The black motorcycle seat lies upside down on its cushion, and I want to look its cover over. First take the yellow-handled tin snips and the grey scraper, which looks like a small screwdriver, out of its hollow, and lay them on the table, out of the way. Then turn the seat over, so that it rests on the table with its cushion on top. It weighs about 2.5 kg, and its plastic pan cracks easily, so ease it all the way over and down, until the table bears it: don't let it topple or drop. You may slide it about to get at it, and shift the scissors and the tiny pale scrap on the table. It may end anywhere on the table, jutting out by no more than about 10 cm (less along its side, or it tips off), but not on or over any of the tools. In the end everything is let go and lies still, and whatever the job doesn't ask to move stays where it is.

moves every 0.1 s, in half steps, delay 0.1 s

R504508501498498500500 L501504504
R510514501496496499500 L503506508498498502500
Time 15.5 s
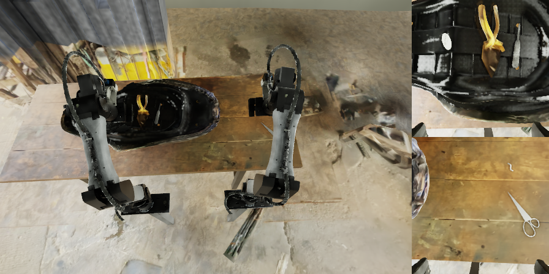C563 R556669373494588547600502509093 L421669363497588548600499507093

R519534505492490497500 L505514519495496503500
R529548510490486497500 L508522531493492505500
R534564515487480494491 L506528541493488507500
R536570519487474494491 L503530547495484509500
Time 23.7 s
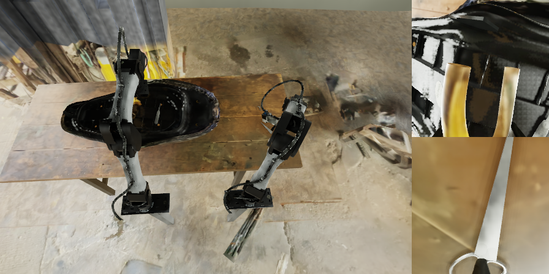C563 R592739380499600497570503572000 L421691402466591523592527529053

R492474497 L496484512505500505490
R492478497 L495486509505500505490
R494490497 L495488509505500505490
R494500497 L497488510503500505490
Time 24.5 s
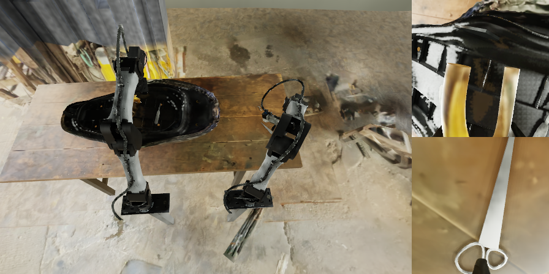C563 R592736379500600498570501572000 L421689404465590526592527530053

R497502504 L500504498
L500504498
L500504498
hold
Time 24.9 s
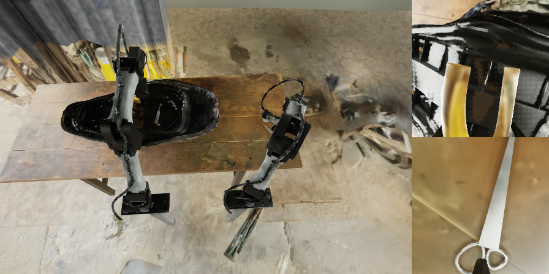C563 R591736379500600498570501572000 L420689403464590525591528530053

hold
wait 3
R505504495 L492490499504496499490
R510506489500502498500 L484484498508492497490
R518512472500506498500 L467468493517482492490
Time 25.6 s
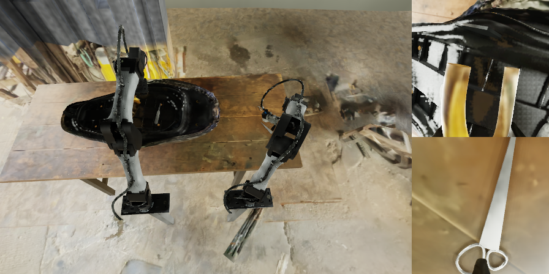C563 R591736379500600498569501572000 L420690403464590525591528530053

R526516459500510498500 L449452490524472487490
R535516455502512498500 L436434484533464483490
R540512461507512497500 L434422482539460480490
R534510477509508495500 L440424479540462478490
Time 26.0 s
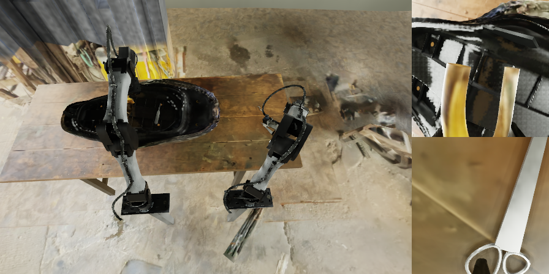C563 R593740372498600495572505569000 L411688401463590524587524543053

R524514487507504495500 L445434476538464475490
R517514496507502495500 L446456470530466474490
R516516500507502495500 L447474464524468471490
R514518498505502495500 L447492460519468470490
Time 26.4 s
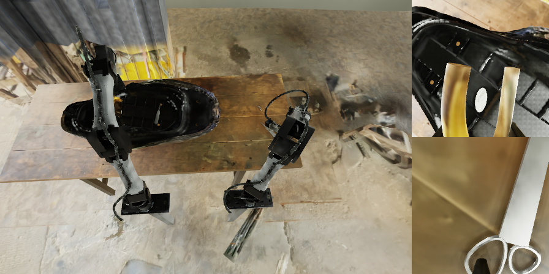C563 R595742370498600497573504568000 L398681396465589529578511561053

R513520494503504496500 L449500460517470468490
R509520483503512496500 L449500462517472470490
R504520474500518498500 L451496462519472470490
R498520459500530498500 L451492460519472470490
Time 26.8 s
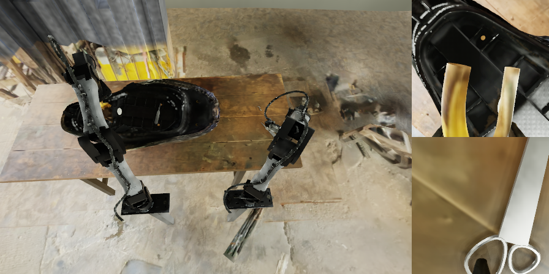C563 R595742370499600499574501567000 L386684388471593524567501575053

R493520448498540500500 L453492461519472470490
R486522433493546503500 L455494461519472470490
R479522424489548504500 L457498461515474470490
R471522425489550506500 L461510464510478473490
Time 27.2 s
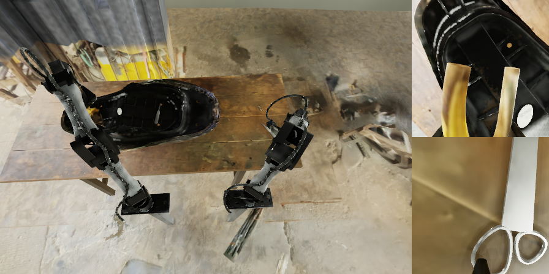C563 R594742367502600505583495556000 L374685380476594524553492585053

R464520428487552506500 L462522468506484475490
R460516440489552506500 L463540474501490478490
R500500500500500500500 L500500500500500500490
R500500500500500500500 L500500500500500500490
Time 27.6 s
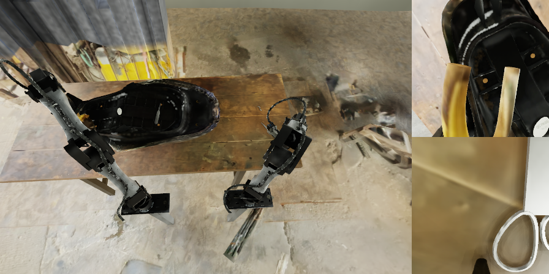C563 R591743362502600504590497544000 L365688372479595521542489590053

R508500513500490500500 L509492507
R507500509 L505492505507500497490
R507500509 L504492503507500497490
R507500509 L504492503507500497490
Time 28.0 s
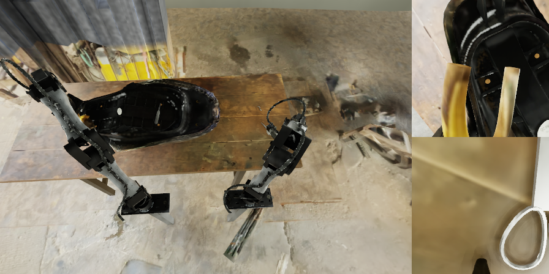C563 R591743361501600503589498545000 L366689373479596520543491590053

R507500509 L504492503507500497490
R507500509 L506492503507500497490
R505500507 L505492505507500497490
R503500505 L507492505507502497490
R504500503 L505492505
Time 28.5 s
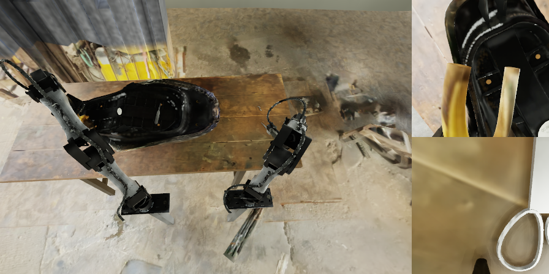C563 R591743362501600503589498545000 L365689372479596520542490590053

R504500503 L504492503
R504500503 L502492500
L502492500
L502494500
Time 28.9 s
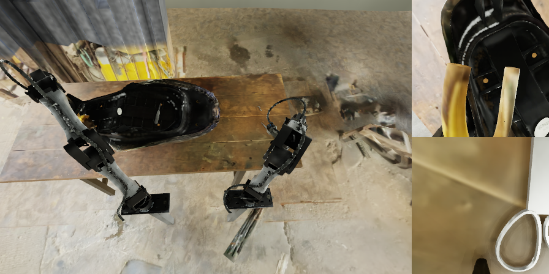C563 R591743362501600503589497546000 L366688373480596522542488590053

hold
hold
hold
hold
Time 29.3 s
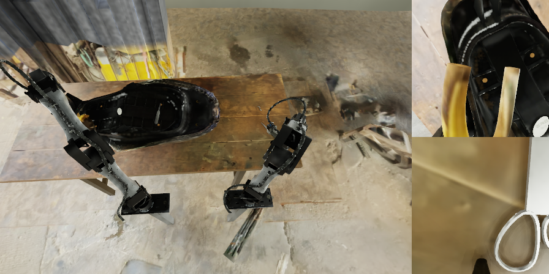C563 R592743362501600504589497546000 L366687373480595523543488590053

R500496500500498500514 L493510495496500499490
R502492502498496500508 L485518490
R503482505498492500518 L469536479490498497490
R504476503496490499511 L456554469489496494490
R504476501496486501523 L444566466485496494490
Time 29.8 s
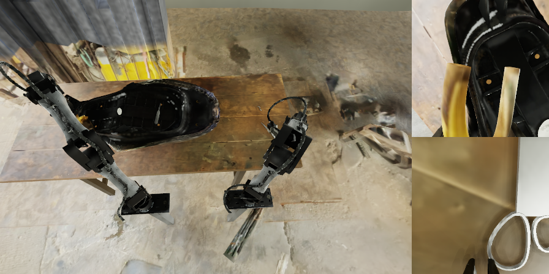C563 R593742364502600505588496547016 L364689371480596521542489590053

R504480501493482503516 L442580465483498491490
R509486505492478503524 L442588469481500491490
R511494510490476503516 L442594469481500489490
R513498510490474503523 L442592467479500489490
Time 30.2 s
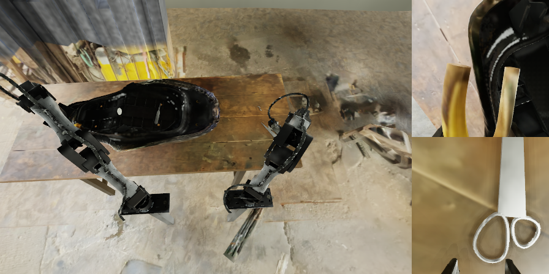C563 R595739367502600505584495555046 L355696365481597516539492592053

R513498508490472503515 L442592465479500489490
R515498508490472503523 L443590463479500491490
R515498508490472503515 L443586461479500491490
R512502504490478501515 L441582459479498491490
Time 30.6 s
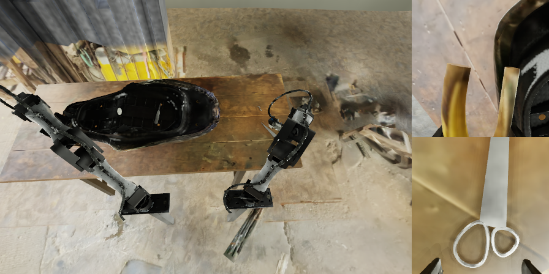C563 R598739372501600503576497565075 L347707359486598510537496593053

R508506497490482501507 L441580459479498491490
R504512488490488501500 L441578459479498493490
R500516486492492501500 L444578455479498493490
R500516486492496501500 L450582458479500491490
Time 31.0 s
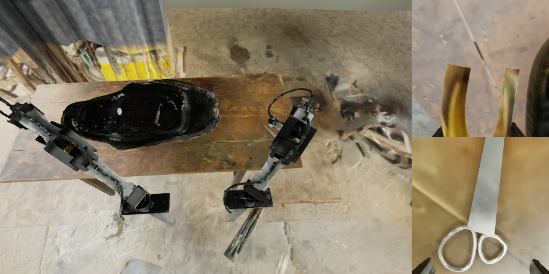C563 R599740374500600502570499572085 L338718354488599503535501594053

R500514486494500499500 L455584463479500491490
R500512486 L472568474483500491490
R500510486 L483566481485502494490
R498512484494500499500 L490562486485502494490
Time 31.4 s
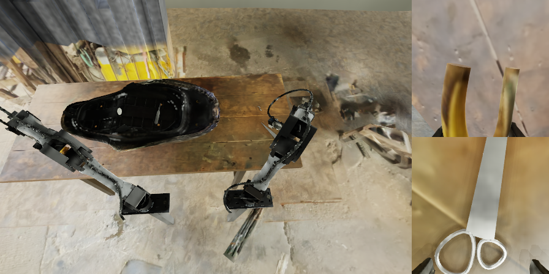C563 R600741374500600502569498573085 L331727350490599498535505594053

R497512481492500501500 L488564488487502494490
R497512479492500501500 L494564485485500492490
R495514479492500501500 L498562486485500492490
R495512479492500501500 L500554484487500494490
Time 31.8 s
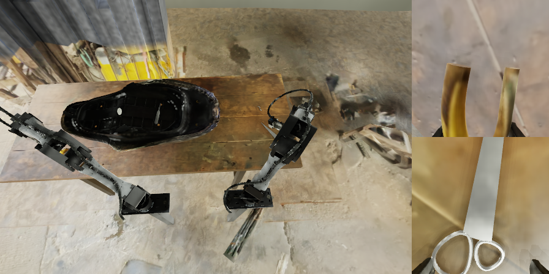C563 R600742375501600502569498573085 L329732350490599497535507593053

R495512479492502501500 L500548484487500494490
R497510481494502501500 L505552482487500492490
R496510483494502501500 L507556481487500490490
R496508483494502501500 L511554481485500490490
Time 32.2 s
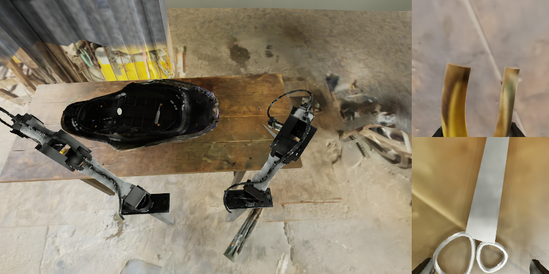C563 R600742374501600501569499573085 L327734351488599497535507593053

R498508486 L513558480486498488490
R498508488 L513558480486498488490
R499506490496502501475 L515554480486498488522
R499504492498500500475 L515550478486498488522
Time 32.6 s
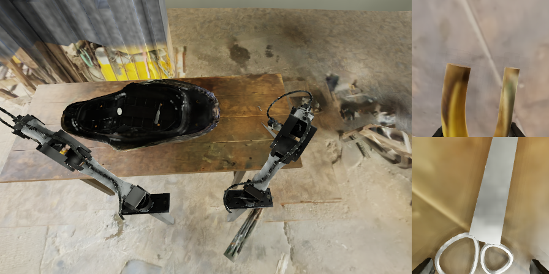C563 R600743373500600500569500573080 L326736351488599497535508593053

R501502496498500500485 L517544478488498488520
L517544478488498488500
L519546479488498488500
L521544479486498486500
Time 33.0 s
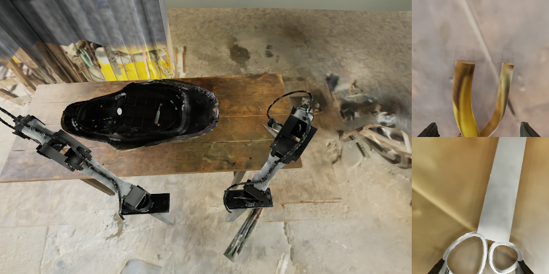C563 R600743372500600499569500573061 L326737351487599496535508593073

L519540481488500488500
L516532484490500488500
L514522490493500491500
L509512493497500493500
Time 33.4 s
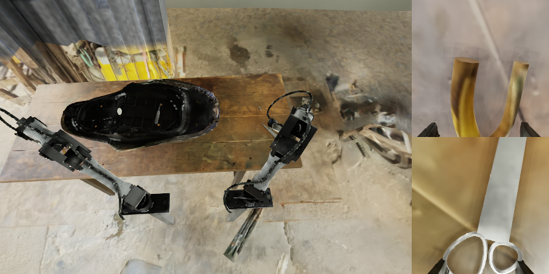C563 R600743372500600499569500573061 L327741349490599492535511593073

L505504497
hold
hold
hold
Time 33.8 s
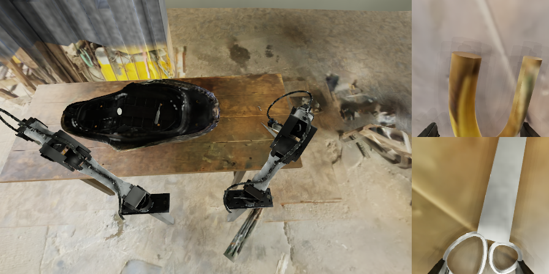C563 R600743372500600499569500573061 L328742348492599491536511593073

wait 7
R498500500500500500506 L503486505
R500500500500500500506 L507474509
R499500504500500500514 L515446508504500499500
R500500512502500500511 L523418507
R502500516502500498507 L523414505
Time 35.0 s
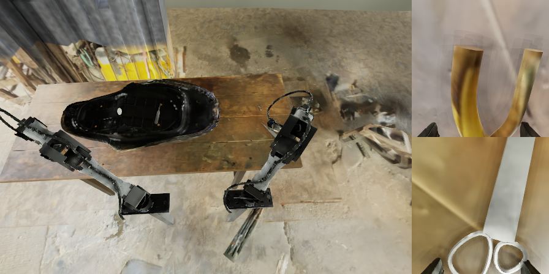C563 R599743372499600498569502573073 L329741348494599490536512593073

R498502526 L533398507506504503500
R493502533 L537384508507506507500
R493502535 L535392509507508507500
R485502544506500499500 L547400523509516507500
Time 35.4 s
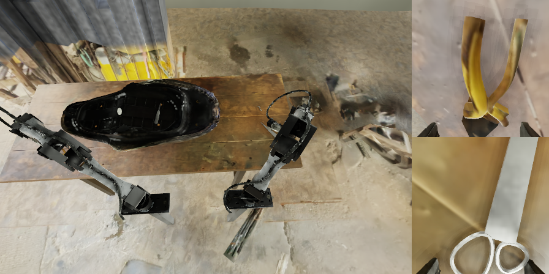C563 R599743372500600496569503572076 L333731347495599490537511592073

R476502551506500499500 L558416531507524505500
R468502554508498501500 L569426538507530505494
R460502555508498501500 L572428545509534505494
R457502546508498503500 L570426547509536507494
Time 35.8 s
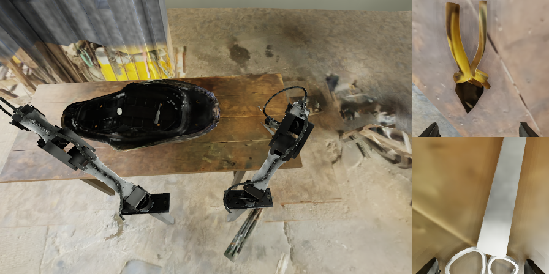C563 R597743376503600495569502572076 L340721351492599493546510588070

R453502542507496505500 L568426546511536510500
R450504535509494507500 L566428544511536510495
R447504529509492507500 L569430542511536508500
R447504518509488509500 L567430542511536508495
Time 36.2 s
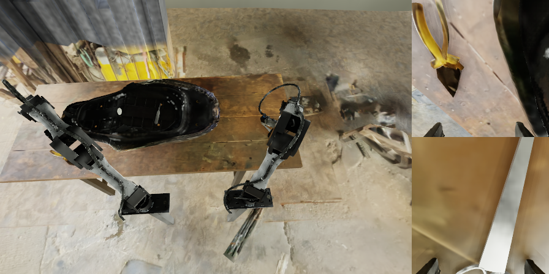C563 R592743379504600495568500573076 L351712358489599498561508578064

R444504510507484509500 L569432542509536507500
R444504498507480509500 L573434541509536505500
R447504490507476509500 L573434541509536505500
R452504481507474509500 L575436537509534505495
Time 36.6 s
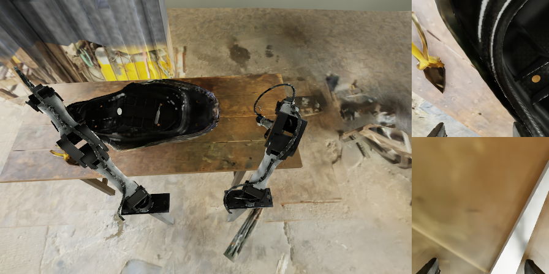C563 R587743379504600496563500577076 L360705365487599503574508566060

R500500500500500500500 L500500500500500500495
R500500500500500500500 L500500500500500500500
L491504495
hold
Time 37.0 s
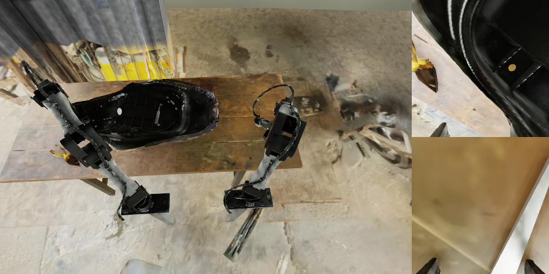C563 R586743378504600496562501578076 L364703367488599504579507561056

L503496507
L503496507
L503498507
L501498504
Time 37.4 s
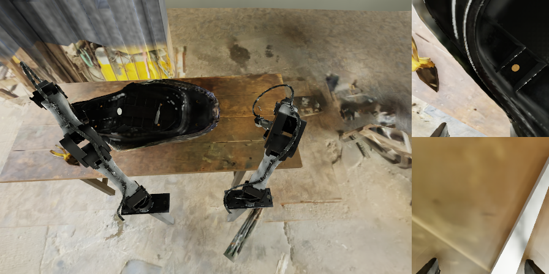C563 R586743378504600496562501578076 L364703367488599504579507561056

L500496502
L498498502
hold
R498500500499498504500 L509496505502504502500
R494498497499494510500 L521494511502506502500
R487496490498488514500 L546490519501514504500
R480494485495482518500 L565482526503522505500
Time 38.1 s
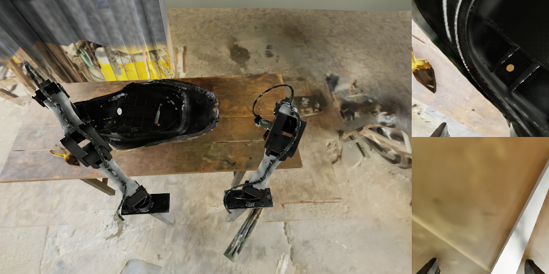C563 R586743378504600496562501579076 L365704368488599504580507560056

R469496475494478515500 L577474527507526507495
R461496466492476515500 L579466530509526509495
R454496453492472513500 L577468529509526509495
R454496443492472513500 L575470529507526509500
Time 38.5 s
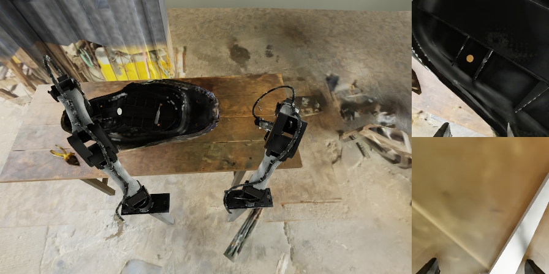C563 R586743377502600496555502583077 L379703373488599506588508547051

R456496439492470513500 L575476529507528509500
R500500500500500500500 L500500500500500500500
R500500500500500500500 L500500500500500500500
R503500507 L486500496
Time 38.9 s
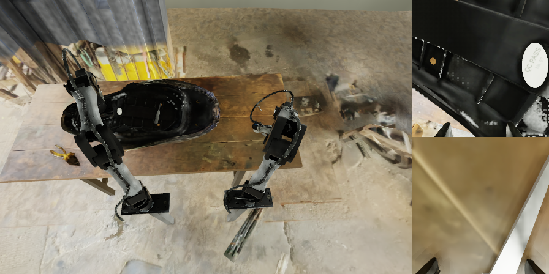C563 R584743373502600496549502587077 L389701377487599509592508537049

R501500506
R501500506 L503500505
R501500506
R501500506
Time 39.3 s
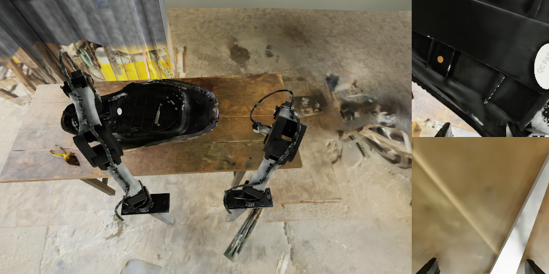C563 R584743373502600496549503587077 L388701377487599508592509539049

R501500506
R501500506
R501500506
R499498504 L510498503500504500500
R500498502500498502500 L519496507500506500500
R496496497499496504500 L543492512502512502500
R493494491499492508500 L560488517502518502500
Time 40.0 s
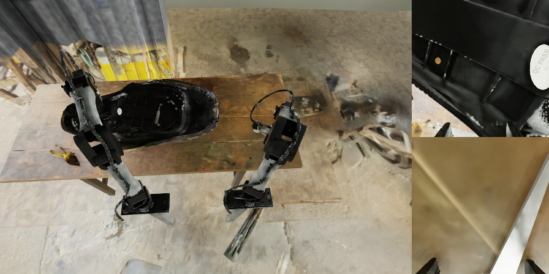C563 R584743373502600496549503587077 L390701378487599509593509537049

R490494484499488508500 L574484519503522505495
R487494480499486508500 L577480515503522505495
R482494473497484508500 L577476511505522507500
R479494467495484507500 L575472511507522507500
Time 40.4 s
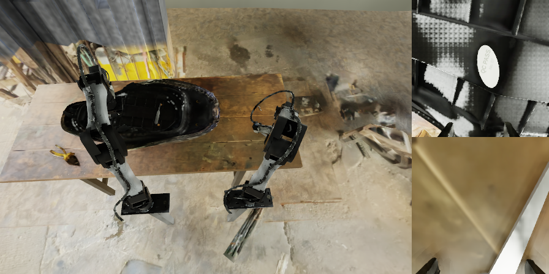C563 R585743372502600497546502589077 L402700383488599511597509524045

R475492462495484507500 L576476507507518507500
R474492460493482509500 L576482505505516507500
R474492458493482509500 L577492499505512507500
R476492460493482509500 L575496497505510505500
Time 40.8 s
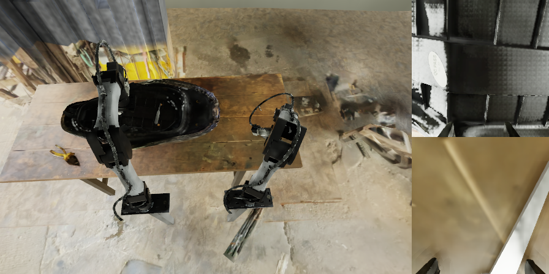C563 R584743370502600497540502592077 L416699386488598514599511510045

R474492458493484507500 L576500495505506505500
R476492456493484507500 L573496499509504505500
R476492456495484507500 L575498501509504505500
R478492456495484507500 L575498501510504503500
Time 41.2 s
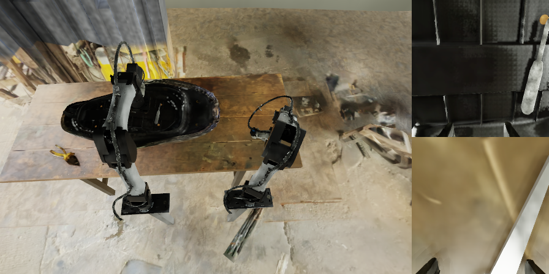C563 R582743367502600496534503594077 L430700387487598514599513501045

R480492457495484507500 L571498500510504503500
R482492459495484507500 L567498500510502503500
R482492459495484507500 L549498499508500503500
R482492459495486505500 L533496499508498503500
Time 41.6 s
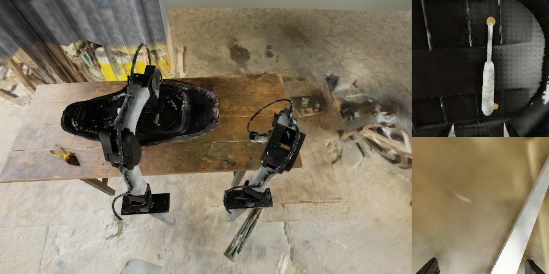C563 R581743363501600496528503596077 L444701387488598517599514494045

R484492457495486505500 L510496499506496503500
R484492457495486505500 L498498500506494503500
R488492458495486505500 L492498499504494503500
R488492458495486505500 L492498499504494503500
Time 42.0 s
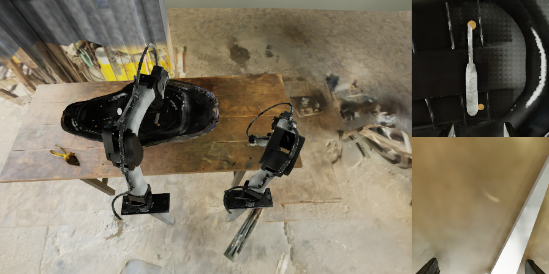C563 R580743359501600496523503597077 L448701387487597519599514493045

R490492458493488505500 L492498497504494503500
R490492458493488505500 L492498497504494503500
R490492458493488503500 L492498497
R490492456493490503500 L494494497
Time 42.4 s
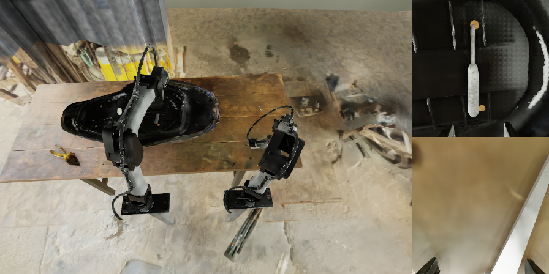C563 R580743356501600496518503598077 L447702387486597518599515495045

R492490456493490503500 L498490498
R494488459493490503500 L500490498
R491478464495492503500 L500494500
R490468470495496503500
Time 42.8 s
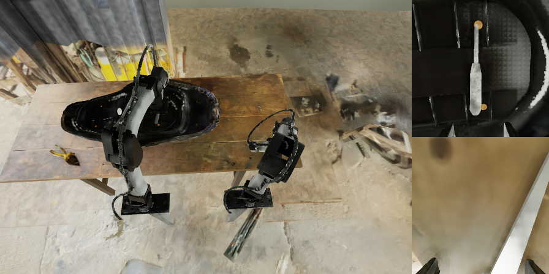C563 R580743353500600496515504599077 L447701387486597520599515496045

R488454482498504502500
R490446499504510499500
R494440511511512496500
R497440520513514494500
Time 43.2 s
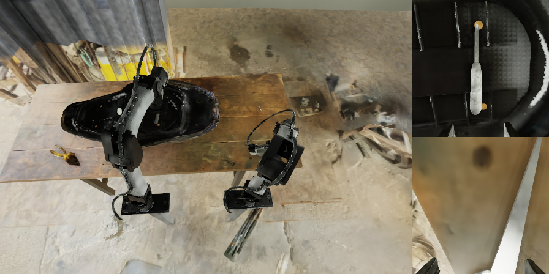C563 R578741348498600491517510598077 L447701387486597520599515496045

R498444524513512494500
R497450524513510496500
R497452524513510496500
R497452524515510496500
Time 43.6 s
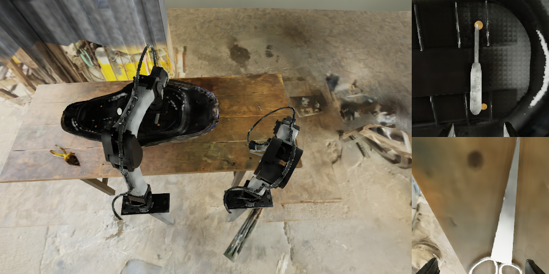C563 R578737348498600491523509597077 L447701387486597520599515496045

R496450526517508494500
R496452526517506494500
R498458526515504496500
R500464524515502496500
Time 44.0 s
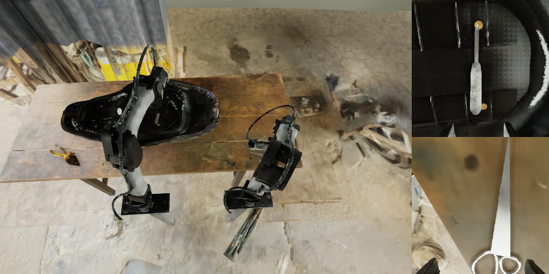C563 R577734349499600493527507596077 L447701387486597520599515496045

R501466522514500498500
R501468522512500498500
R501468522512500498500
R501472520512500498500
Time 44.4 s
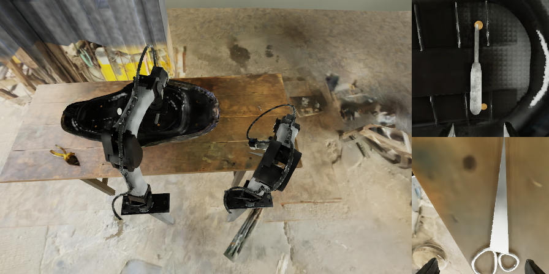C563 R577733350499600494528506596077 L447701387486597520599515496045

R498484514508500499500
R495494505
hold
hold
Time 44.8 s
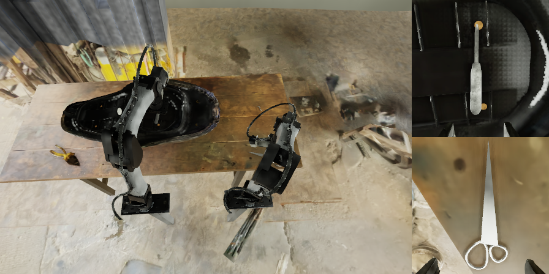C563 R577730352500600498528502596077 L447701387486597520599515496045

hold
hold
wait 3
R498498502500504502517 L496512499
R493494503497508506517 L494524501498502500500
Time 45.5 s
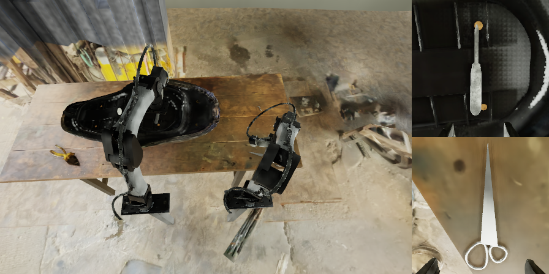C563 R577730352500600498529502596081 L447701387486597520599515496045

R481486505494518513509 L489548504498504500500
R471484506491528521500 L483570508498506500500
R459482502488536529500 L480576509498506498500
R454480499485542532500 L486570516502506498500
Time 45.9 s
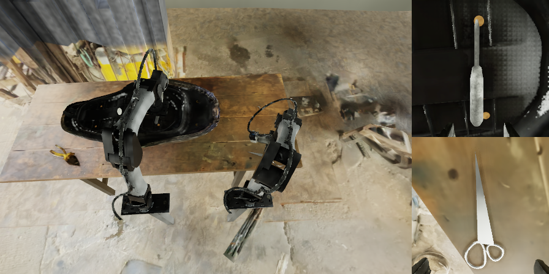C563 R575727354495600498537503593093 L445708387485597518599516495045

R450478499483544536500 L493550519505504497500
R448476498483546536500 L499540518505504497500
R446476498480546538500 L500526512
R444474498480546538500 L499518506
